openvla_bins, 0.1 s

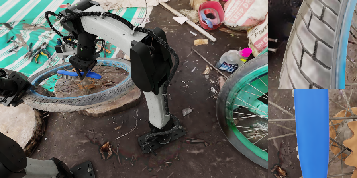R -193 -53 617, -28 70 65, 31 -58 76, 19. L -391 14 605, 11 17 98, 60 -80 7, 47. Camera 694, -1 -54 -84

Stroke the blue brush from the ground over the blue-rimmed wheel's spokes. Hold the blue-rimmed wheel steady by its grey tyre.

128 128 128 128 128 128 0 128 128 128 128 128 128 112
